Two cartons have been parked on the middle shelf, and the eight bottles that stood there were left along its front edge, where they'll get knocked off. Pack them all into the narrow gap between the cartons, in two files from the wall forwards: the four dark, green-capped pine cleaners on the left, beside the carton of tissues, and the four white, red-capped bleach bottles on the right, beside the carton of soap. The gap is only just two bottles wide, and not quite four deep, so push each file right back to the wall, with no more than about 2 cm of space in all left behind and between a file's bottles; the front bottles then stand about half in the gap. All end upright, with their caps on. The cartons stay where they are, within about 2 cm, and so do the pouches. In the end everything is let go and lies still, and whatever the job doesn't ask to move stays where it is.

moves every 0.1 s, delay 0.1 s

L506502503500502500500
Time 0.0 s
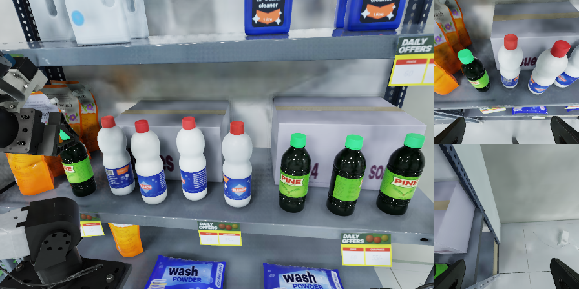C526 R664528360512557581598505482092 L424544354512554583599502485092

L513503505501504500500
L526505510502507499500
L534508512502510500500
L533510511502512502500
L535509510503511503492
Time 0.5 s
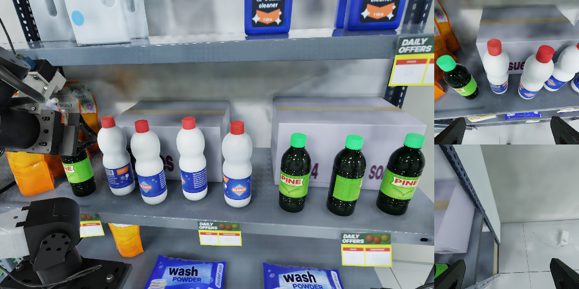C526 R664528360512557581598505482092 L433546358520552583597499477092

L537507512504508502492
L537508512505506502500
L538508510506506503493
L538506510507504503493
L537505510508502502500
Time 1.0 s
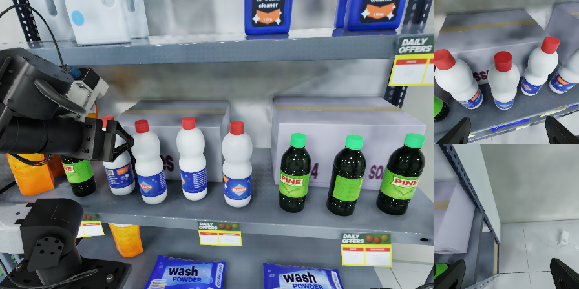C526 R664528360512557581598505482092 L451550361535546581592497462080

L535504510509500501493
L535503509509500501493
L535503508510500502500
L536503507510500503500
L536503505511500504500
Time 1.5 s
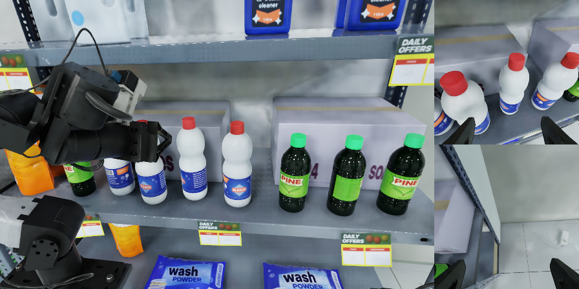C526 R664528360512557581598505482092 L470550364541535584591494458072

L531503505510499504500
L530503504510499504500
L532502504511499503500
L525503502509499505500
L523506502509499507500
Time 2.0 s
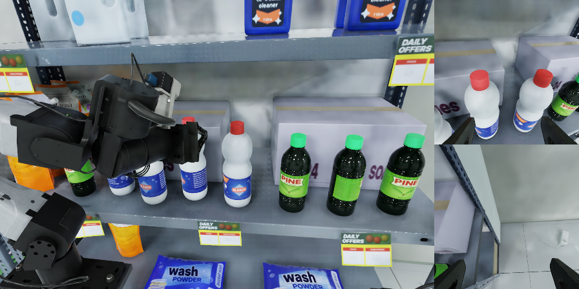C526 R664528360512557581598505482092 L487549365544522587590493457072

L524502501509499504500
L523501501509499504500
L519504500508499506500
L515504500507499505500
L513504500506499505500
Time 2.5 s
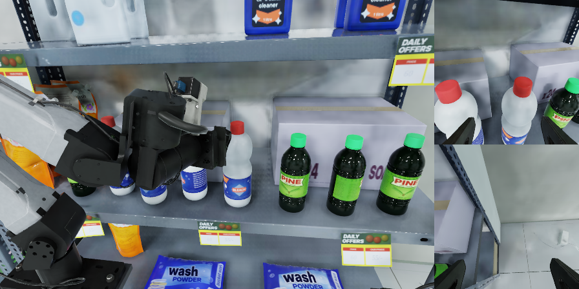C526 R664528360512557581598505482092 L498549365544513589590495456072

L510504500505499505500
L508504500504499505500
L507502500504500504500
L508501499503500503500
L509501499503500503500
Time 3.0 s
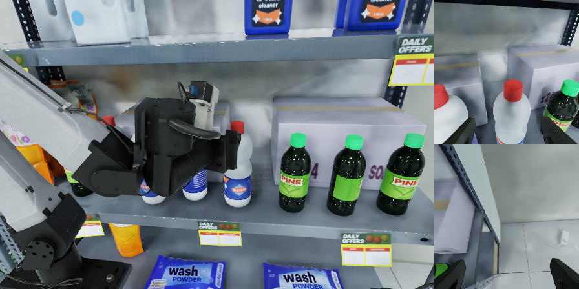C526 R664528360512557581598505482092 L502550365544509589590498456072

L510500499503500502500
L507498499503500501500
L504498499
L503498499
L502499500
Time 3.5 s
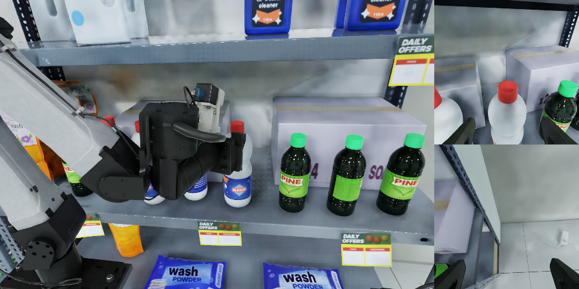C526 R664528360512557581598505482092 L504550365545507589589499455072

L502499500
L502499500
L502499499
L502499499
L502499500
L502499500
L502499499
L502499499
L502499500
L502499500
L502499499
L502499499
L502499500
L502499500
L502499500
L502499500
L502499500
L502499500
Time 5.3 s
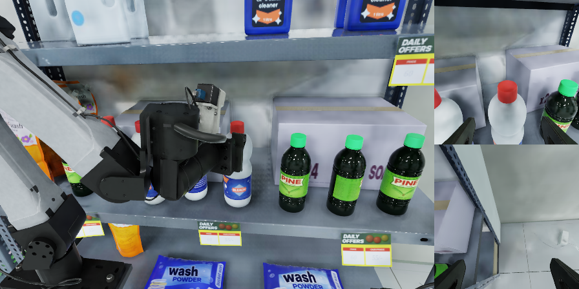C526 R664528360512557581598505482092 L505550365545507589589500455072

L501498499
L501498499
L501498500
L501498500
R497502493 L504498504
R494504487 L506497508
R488506476 L511496513
R482502467502499497500 L514493520
R479496466503498494500 L517491521
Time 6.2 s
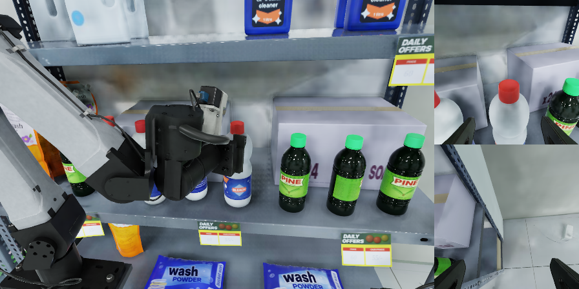C526 R662534355510560580597510480092 L505552367543507590590502457072

R476492467505498492500 L517490520500502498493
R475494469505498492500 L517491520500503498493
R474497468505498492500 L517491521501503498500
R481494480504497492500 L515492515501503498500
R479495482504498491490 L512492510501503499492
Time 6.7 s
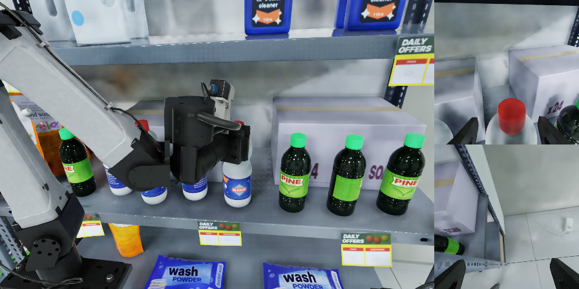C526 R654537339513558580597510477092 L509551376542508590591501458065

R474498480504499491490 L511491507501503498492
R469501474504501492494 L509491509501502498500
R478496484504499491500 L509492507
R476497490504499491492 L508492505501501498460
R468500492504501492492 L507491504501501498460
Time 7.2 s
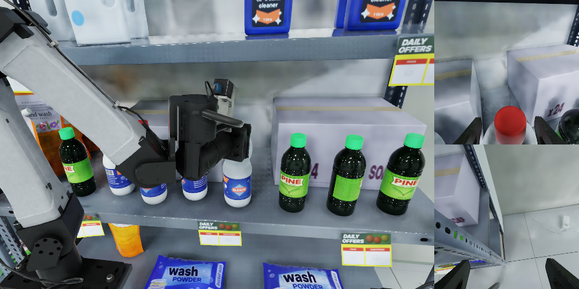C526 R645540330517556581596508474081 L510551378544508590590502456046

R460502490504503493500 L506491504501501498465
R473497495503501492500 L506491504501501498470
R474499501503500492493 L506491505501501498470
R469503505503501495493 L506491505501501498470
R459504506503503496500 L507491505
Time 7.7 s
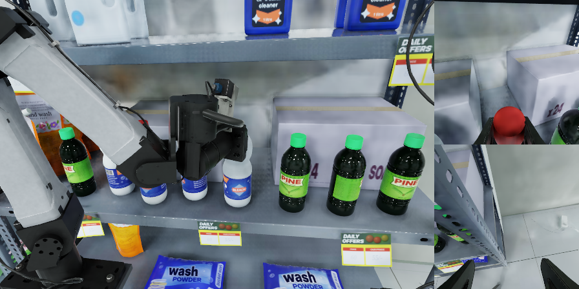C526 R632544327522554581595506470071 L511551378544508590590502456030

R472499505502503495500 L506491505
R474501508501501494495 L509483505501500496490
R470504511501500496495 L512475505502499494490
R462507514500499496500 L514466505502498492490
R473503511500500497500 L512467504503498492490
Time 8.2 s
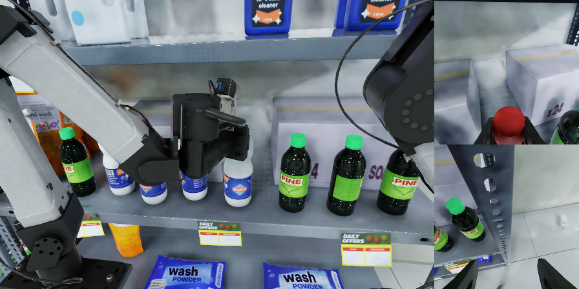C526 R618547330526554580595502468065 L512551378544509589590503456030

R472505512500497499500 L519466505503498491490
R468508514500495502500 L526467506502496490490
R461511516499493502500 L532466507502496490490
R472507511499496503500 L524466505502496489490
R472508509500495506500 L523468512503497489490
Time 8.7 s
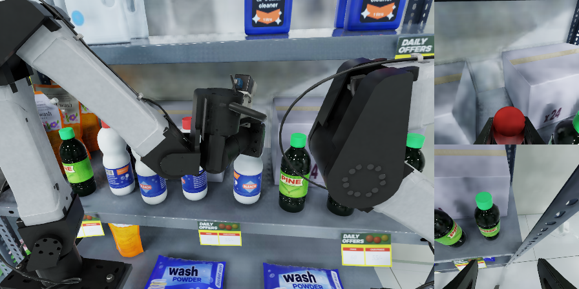C526 R604550336522554581597495477065 L519550380542510590590504457030

R468511510500491508500 L525469521503496489490
R470510509500491506500 L524470521503497490490
R470510508500491507500 L517467529503498489490
R469511507500489507500 L511465535504499489490
R466512508501487508500 L511466539504499490490
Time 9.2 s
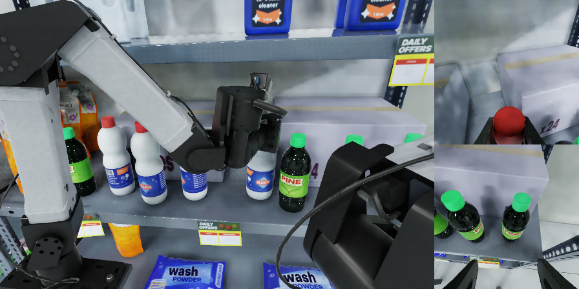C526 R592553341504553584600494499065 L527551386540510591591503459030

R468511507501488508500 L513466538505500491490
R470511508501490508500 L516465534505502491490
R473509509501492507500 L518466532505502491490
R475508510501496507500 L517466529505502491490
R477507512502498507500 L516467528505502492490
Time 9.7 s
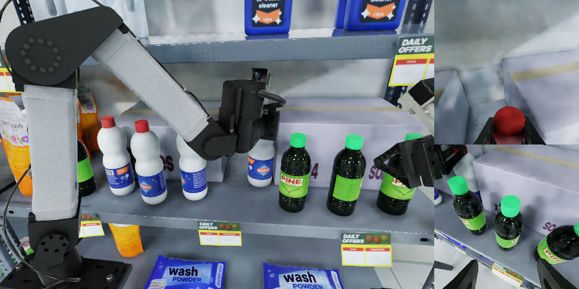C526 R574556346473548584594496533065 L529551399538509592592503461030

R477504516504502507500 L512467524505502492490
R478502519506505507500 L510468520505502492490
R490501514503509505500 L510468513505502492490
R493502516503514504500 L508481508503502495490
R485498520507514505500 L506493504502502498490
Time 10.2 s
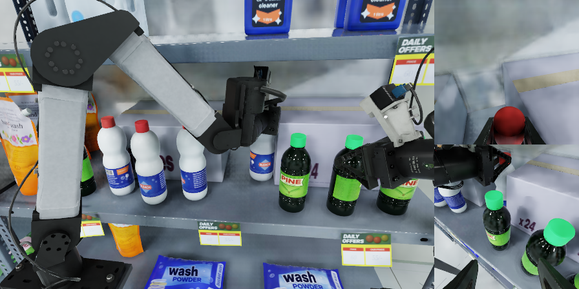C526 R559557351459539582589499545065 L531551406538509592592502462030

R485499518507513504500 L505498503501502499490
R489501519507518504500 L505497503501502499524
R486497520511520505500 L505497503501502499524
R490498516509518503500 L505494502501502499520
R501503511506518501500 L503493502
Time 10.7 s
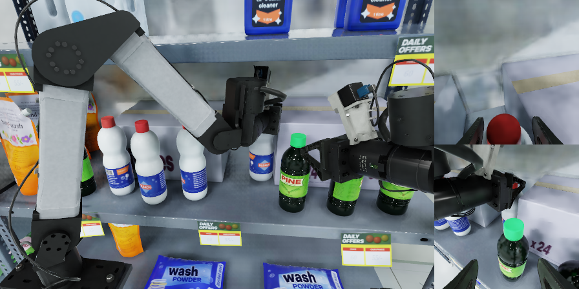C526 R546555357462525589592500540065 L531551406539508592592502461053

R509498508504514502500 L500490495
R510496504503510502500 L497489488
R509495502502507502500 L494488483
R505496501502504502500 L493487481
R504496501501503503500 L493489482
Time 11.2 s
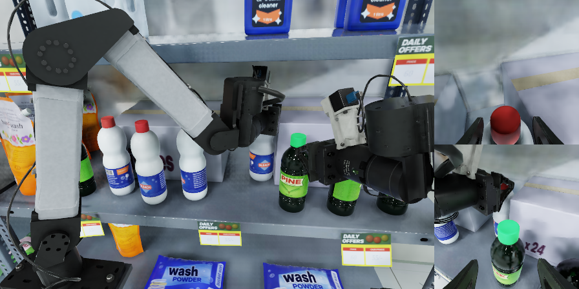C526 R546556360472522594596498529065 L530550403540509591592502460054

R503496500501502502500 L492492486
R502496500501502502500 L492493489
R502496500501502502500 L493492491
R503496500501502502500 L494490490
R502496500501502502500 L494490490
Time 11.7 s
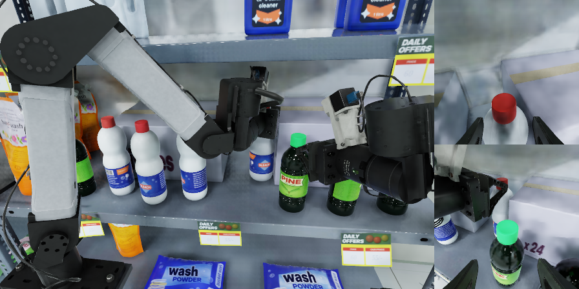C526 R546556360473522594596498528065 L528550398540509591591503460054

R502496500501502502500 L493490490
R502496500501502502500 L494491493
R502496500501502502500 L496491496
R502496500501502502500 L497492497
R502496500501502502500 L497492497
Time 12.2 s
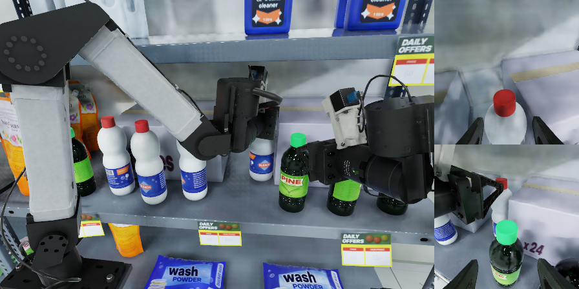C526 R547556360473521594596498528065 L527549396540509591592503460054

R501496500 L497493497
R501497500 L497493498
R500497500 L498492498
R500497500 L498492498
R500497500 L498492498
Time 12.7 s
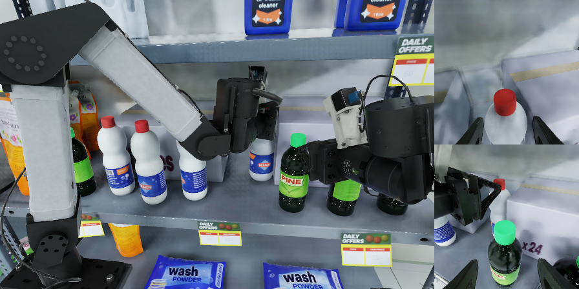C526 R547556360475521594597499526065 L527550396540509591592503460054

R500497500 L498492498
R500497500 L498492498
R500498500 L498492498
L498493498
L499496498
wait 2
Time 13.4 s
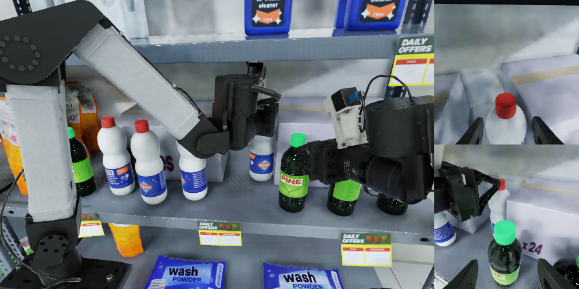C526 R547556360475521594597499526065 L527547395540507592592502460054

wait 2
R498497504500501501500 L495503495
R497495508500502501500 L490505491
R495493516500505501500 L481507483
R494489522501508502500 L475506477499499499500
R494485523502508503500 L475506478
